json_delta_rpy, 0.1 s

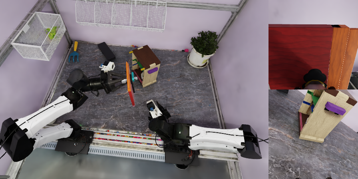R 173 -130 166, 92 25 -30, 36 -81 45, 25. L 193 39 350, 18 -97 14, -2 14 99, 28. Camera -160 -30 888, 50 3 -87, 10 -100 2

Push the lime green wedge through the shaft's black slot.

{"right": {"position": {"x": -1.3, "y": -2.5, "z": -7.2}, "rotation": {"roll": 1.9, "pitch": 2.4, "yaw": -2.7}}, "left": {"grip": 0.00}}
